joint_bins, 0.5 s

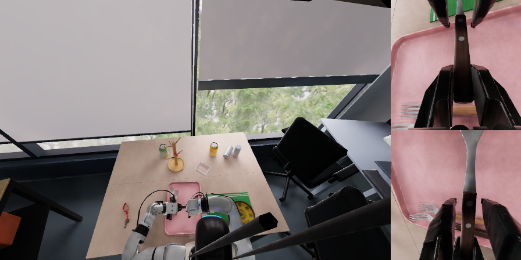R joints -121 -5 87 11 -73 -74 19, 234 85 83, 34 6 -94, -94 -6 -34, 25. L joints -1 74 -3 -15 -28 -7 -55, 229 148 82, 27 -77 -57, -94 -8 -33, 16. Camera -44 72 1007, 70 1 -71, 5 -100 3

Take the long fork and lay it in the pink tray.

118 67 132 57 167 137 157 209 154 128 142 111 123 140 153 0
